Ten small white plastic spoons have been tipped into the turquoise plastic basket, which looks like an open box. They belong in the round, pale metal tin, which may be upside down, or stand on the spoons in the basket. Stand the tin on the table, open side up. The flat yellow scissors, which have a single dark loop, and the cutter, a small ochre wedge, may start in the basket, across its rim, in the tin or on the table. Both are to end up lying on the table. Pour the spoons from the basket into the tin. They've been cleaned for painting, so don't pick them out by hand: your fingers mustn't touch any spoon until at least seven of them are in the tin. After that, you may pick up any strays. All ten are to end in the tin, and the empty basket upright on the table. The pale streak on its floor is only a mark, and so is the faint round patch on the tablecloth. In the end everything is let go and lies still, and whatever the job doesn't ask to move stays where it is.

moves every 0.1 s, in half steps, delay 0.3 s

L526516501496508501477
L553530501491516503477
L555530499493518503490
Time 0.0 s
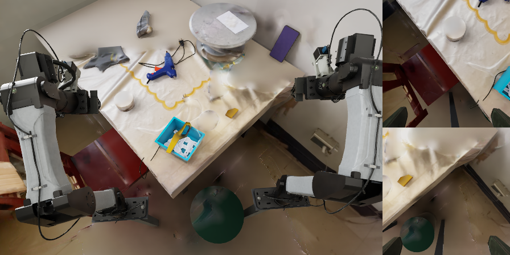C562 R590642356498588547600500504092 L412641345495587549600502506092

L557526500495518503500
L561526499497518506500
L572530496497522506500
L548518494499514506500
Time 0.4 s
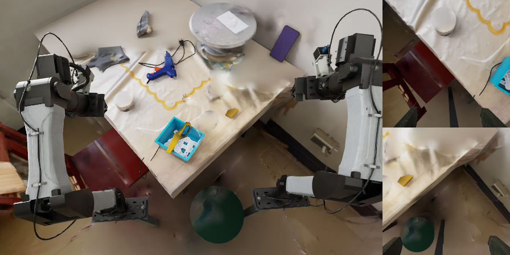C562 R590642356498588547600500504092 L419647346500590544600501497070

L548518494499514506500
L555522497499516506500
L569532498495520505500
L547520498497514504500
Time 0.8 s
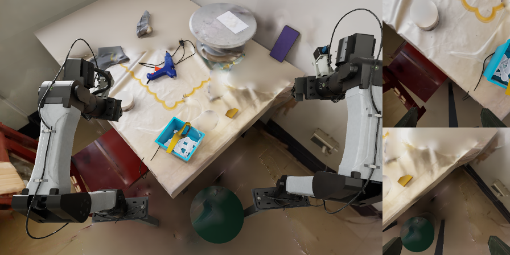C562 R590642356498588547600500504092 L429653346503592539599503486070

L549524500495514503500
L556534504493516505500
L573546503489522504500
L550534503493514505500
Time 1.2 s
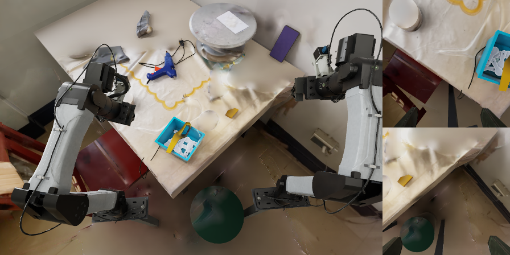C562 R590642356498588547600500504092 L439657345505593536597504475070

L550532503493514503500
L559532502493516503500
L573544501491522505500
L553536501491516505500
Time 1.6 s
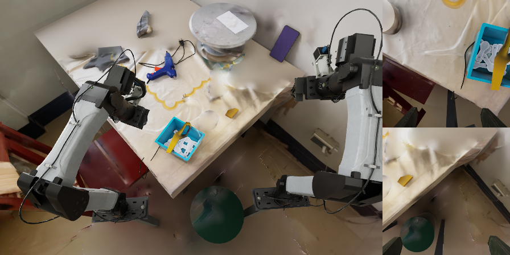C562 R590642356498588547600500504092 L449664345507595530593504465070

L551534501493516505500
L559534502493518503500
L575542501491524505500
L555532501493518503500
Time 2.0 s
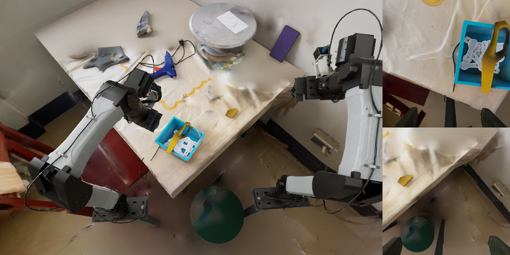C562 R590642356498588547600500504092 L459670345508597524589504455070

L559528502494518501500
L562522505496518499500
L570526504494522499500
L565518509496520497500
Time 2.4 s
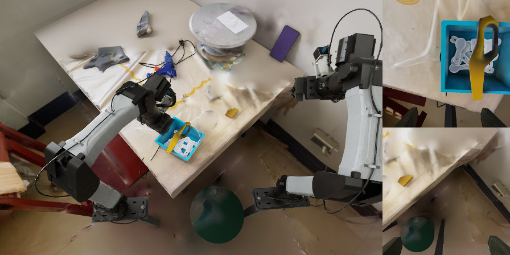C562 R590642356498588547600500504092 L468677345507598517584504446070

L547502510501514496500
L541500509503512494500
L539502509503512492500
L539506507501512494500
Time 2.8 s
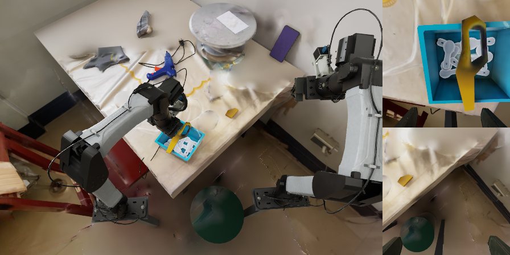C562 R590642356498588547600500504092 L475683345504599511579503439070

L534508504499512494500
L532508504501510494500
L532506504501510494500
L528508501499510496500
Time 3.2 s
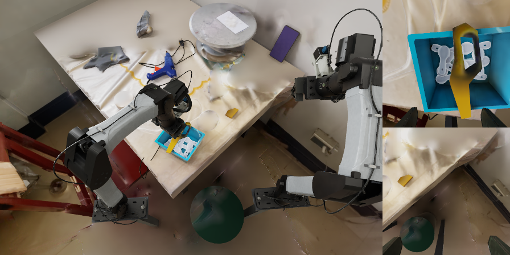C562 R590642356498588547600500504092 L478686345505599511578503437070

L529512499498510498500
L526508501499510496500
L524502500499508496500
L518498501501508494500
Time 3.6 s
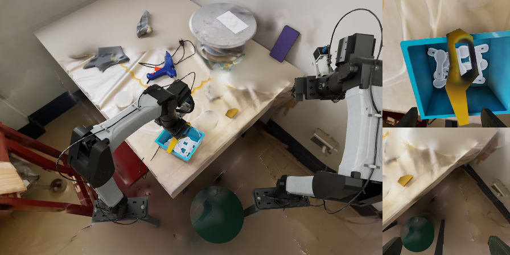C562 R590642356498588547600500504092 L480688346505599511576503435070

L518496501501506494500
L518496499501506494500
L516496499499506496500
L514496498501506496500
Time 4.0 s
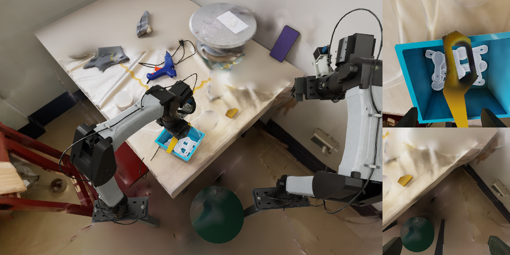C562 R590642356498588547600500504092 L481689346505599510575503434070

L512496502
L508494503
L506494503
L503494505
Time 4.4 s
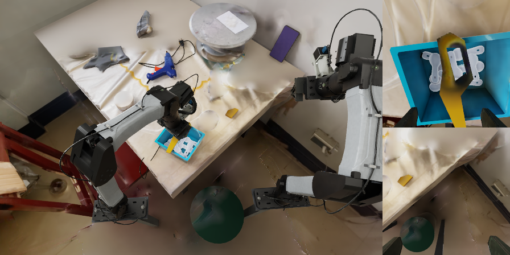C562 R590642356498588547600500504092 L482689345507599510574501433070

L502496502
hold
hold
hold
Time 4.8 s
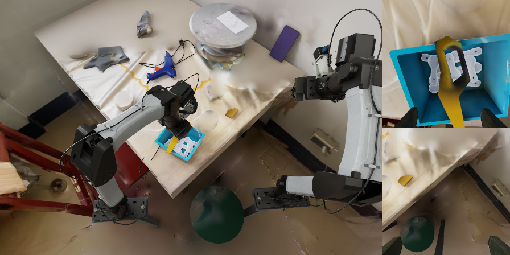C562 R590642356498588547600500504092 L483688346508599510574501432070

L503516494500496498500
L506530491501494496500
L499534484496494497500
L490536476492492501500
L493530484496494501500
L492530486496494501500
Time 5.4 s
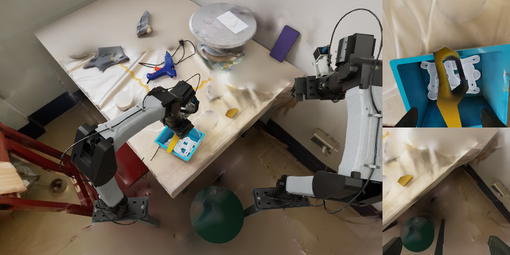C562 R590642356498588547600500504092 L485690347510599513574501432070

L492530486495496503500
L490530486493496503500
L490534486493496503500
L490538486493496505500
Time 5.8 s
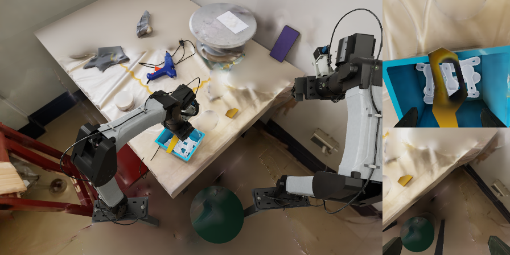C562 R590642356498588547600500504092 L486693347511598513575500433070

L488538486493496505500
L488532486493496505500
L487526483493496505500
L486522485493496505500
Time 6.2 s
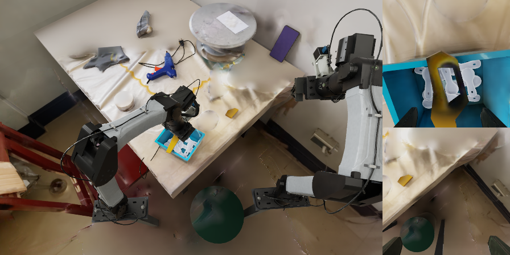C562 R590642356498588547600500504092 L486695347512598514575500433070

L486522485493496505500
L486522485493496505500
L486520485493496505500
L490516488495496503500
L493508493
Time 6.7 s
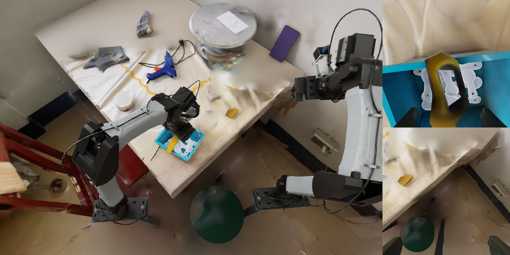C562 R590642356498588547600500504092 L486697347512598513575500434070

L496504497
hold
hold
L500500500500500500460
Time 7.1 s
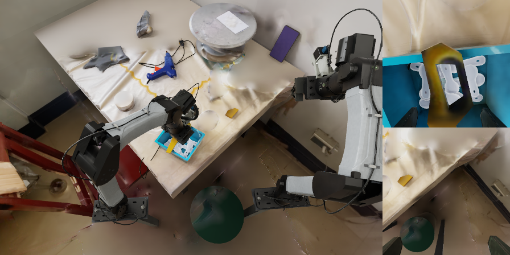C562 R590642356498588547600500504092 L485699345510599511576499435070

L500498500500500500460
L500500500500500500460
L500500500500502500460
L500500500500502500460
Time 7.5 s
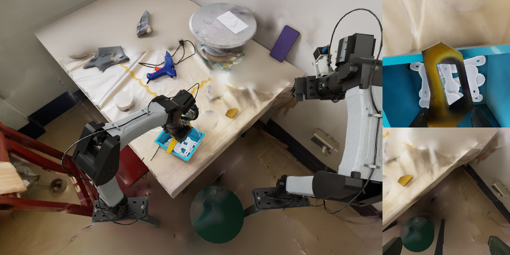C562 R590642356498588547600500504092 L485699345510599511576499435049

L500498500500500500460
hold
hold
hold
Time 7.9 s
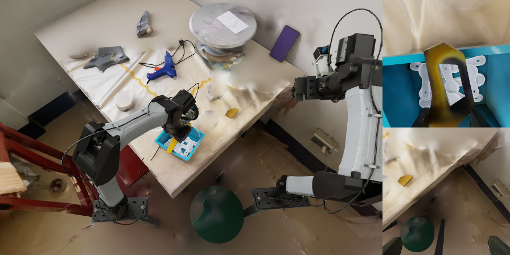C562 R590642356498588547600500504092 L485699345510599511576499435045

hold
L507468507503500496490
L512436514507502495490
L495410528507500495490
L479398541509498493490
L453426549509496495490
L435456556509496495490
L426472554509498497490
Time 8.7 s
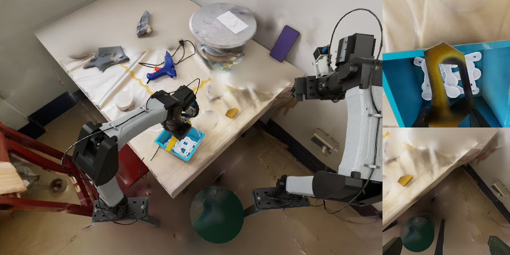C562 R590642356498588547600500504092 L484692345509599509576499435045

L446474539509500497490
L445480537507502497490
L439486538507502497490
L425492544504500499490
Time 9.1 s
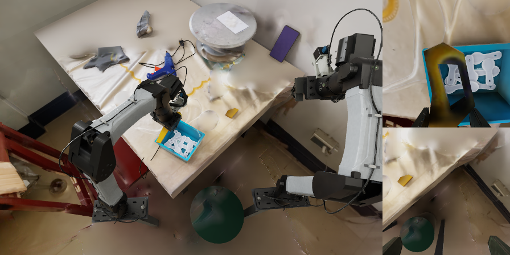C562 R590642356498588547600500504092 L475689352508599510579500438045

L444494533
L459520527
L467546525
L460570519498502500490
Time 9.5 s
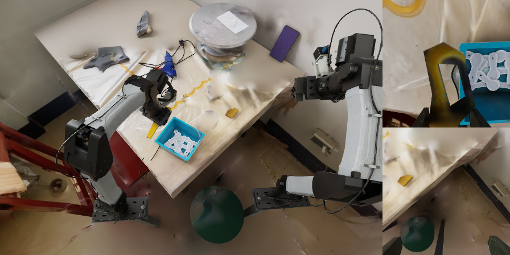C562 R590642356498588547600500504092 L464689358507599511580500440045

L464558508
L471560505
L479560506498500500490
L477566502
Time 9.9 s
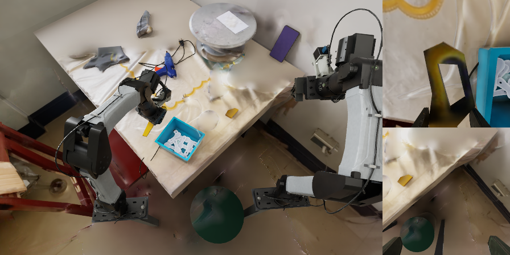C562 R590642356498588547600500504092 L458696362508599513580501440045

L476560496493500503490
L480546499
L486536502
L487530502
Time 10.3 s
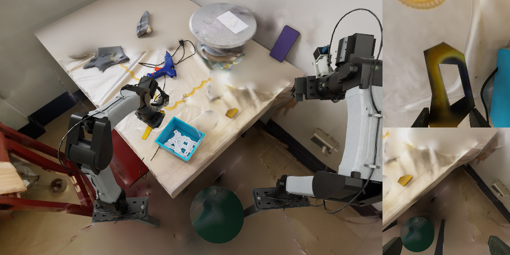C562 R590642356498588547600500504092 L455706363508599512580501440045

L488528500
L487524502
L487524502
L487522502
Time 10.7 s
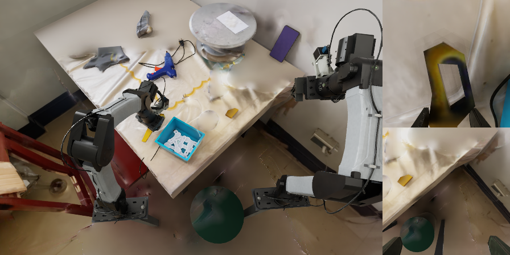C562 R590642356498588547600500504092 L455711363507599511580501440045

L488524500
L490518500
L490512500
L490508500
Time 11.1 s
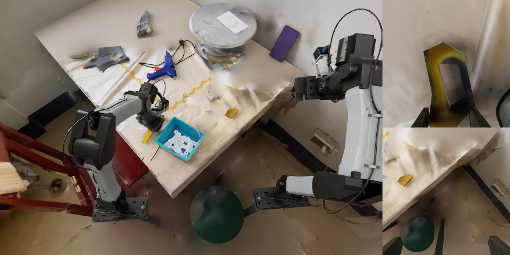C562 R590642356498588547600500504092 L454714363507599511580501439045

L489506502
L490506500
L492504501
L496504499
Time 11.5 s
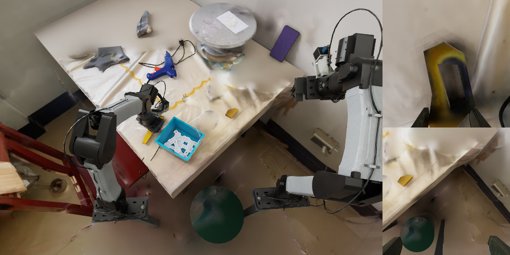C562 R590642356498588547600500504092 L454716363507599511580501439045

hold
hold
hold
hold
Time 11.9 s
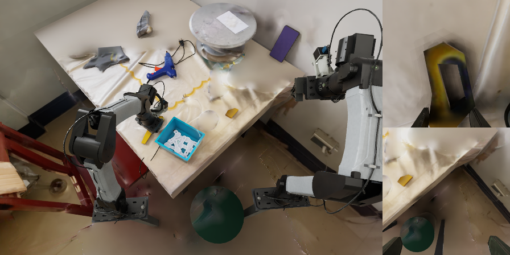C562 R590642356498588547600500504092 L453716363507599511580501440045

L500500500500498500517
L500500500500498500517
L500500500500498500515
hold
hold
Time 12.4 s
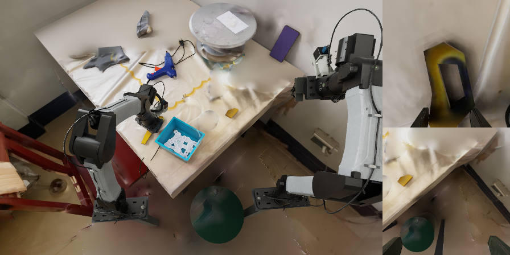C562 R590642356498588547600500504092 L453716363507599511580501440046

hold
L502462513504498499500
L502424525509498497500
L478416543513492494500
L454418563524486492500
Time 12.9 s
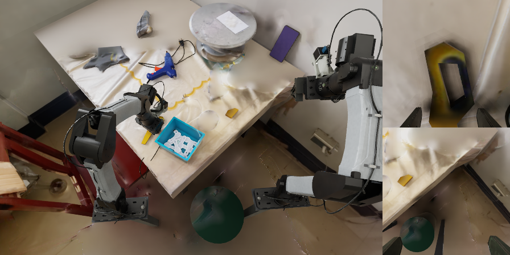C562 R590642356498588547600500504092 L453716363507599510580501440061

L443430557524486492500
L440438552521488494500
L441440557524490492500
L443440559526490492500
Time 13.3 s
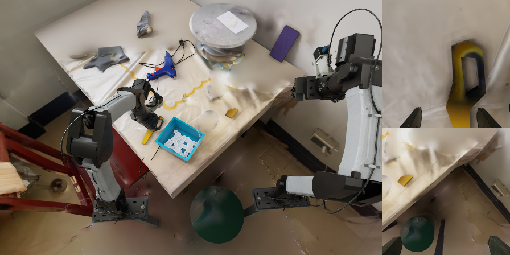C562 R590642356498588547600500504092 L447711367507599511584500446061

L439442560526490492500
L438442562525488494500
L441446561525490494500
L441452559523490494500
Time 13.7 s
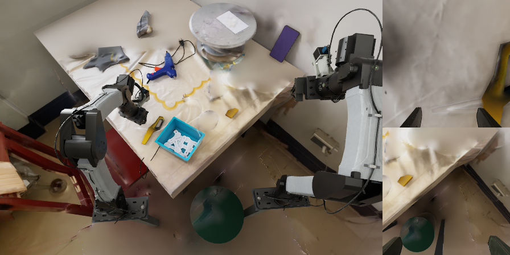C562 R590642356498588547600500504092 L435709372509598517589500455061

L446460552519492495500
L453466549515492495500
L462476542513494496500
L469478535511496496500
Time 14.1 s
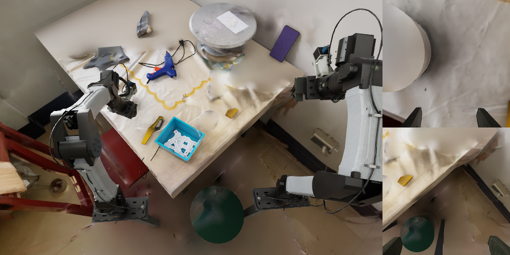C562 R590642356498588547600500504092 L424704379509596527593501464061

L476478532511498498500
L478476533511498498500
L482476531510500500500
L483478529510500500500
